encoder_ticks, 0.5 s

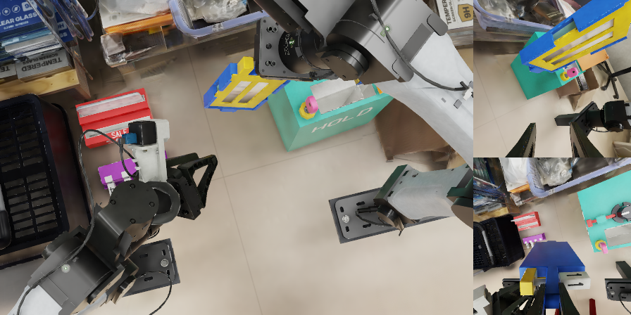R joints 39 82 102 -87 -1 52, 222 -68 482, 29 25 -92, -18 -93 -31, 14. L joints -56 24 25 -30 -1 -47, 131 56 359, 49 -72 -49, -37 -68 63, 36. Camera -8 36 1157, 16 -4 -99, -23 -97 0
2488,2983,3209,1054,2038,2643,14,1405,2318,2333,1703,2042,1516,36

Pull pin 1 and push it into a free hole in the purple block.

2492,3052,3083,1152,1879,2794,0,1371,2389,2368,1678,1959,1295,29
